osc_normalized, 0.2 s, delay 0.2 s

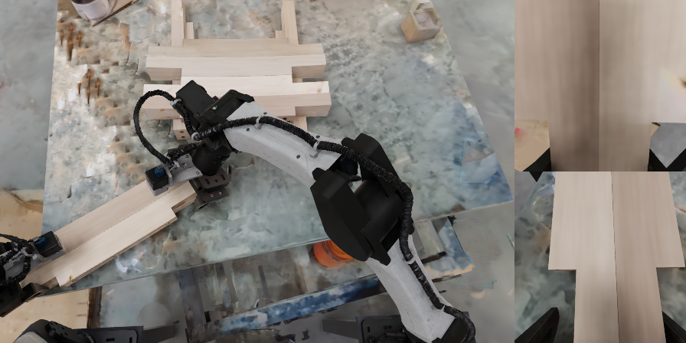R 288 120 27, -32 50 -80, 86 52 -2, 82. L 132 390 27, 12 -21 -97, -85 -52 1, 56. Camera 56 6 723, 36 -4 -93, -4 -100 3

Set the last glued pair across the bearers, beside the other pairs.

[0.001, 0.001, -0.029, 0.000, 0.000, 0.000, -0.76, 0.000, 0.000, 0.000, 0.000, 0.000, 0.000, 0.07]
